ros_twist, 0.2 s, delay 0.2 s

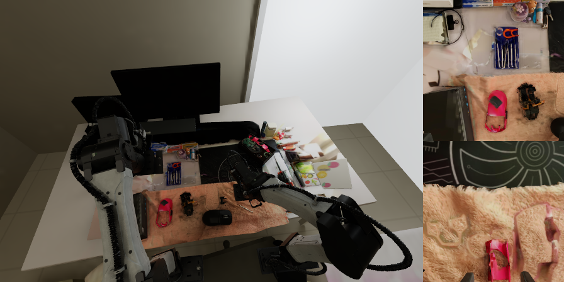R 251 -89 40, 33 1 -94, 3 -100 0, 35. L 270 258 299, 46 1 -89, 0 -100 -1, 94. Camera -49 63 804, 62 -4 -79, -9 -100 -2

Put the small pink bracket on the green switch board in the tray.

right_twist: {linear: {x: -0.003, y: -0.001, z: -0.005}, angular: {x: -0.01, y: 0.01, z: -0.01}}
right_gripper: {position: 0.034}
left_twist: {linear: {x: 0.000, y: 0.000, z: 0.000}, angular: {x: 0.00, y: 0.00, z: 0.00}}
left_gripper: {position: 0.094}
